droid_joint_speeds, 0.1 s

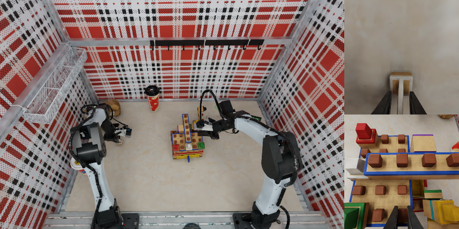R joints 15 109 80 -38 -42 -76, 384 -86 134, 11 72 -68, 97 7 23, 13. L joints 13 128 100 -64 9 107, 413 371 35, -1 -17 -99, -100 6 0, 24. Camera -122 57 899, 64 0 -77, -1 -100 -1

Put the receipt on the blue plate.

[0.00, 0.00, 0.00, 0.00, 0.00, 0.00, 1.00, -0.01, 0.06, 0.11, -0.11, -0.01, -0.01, 1.00]
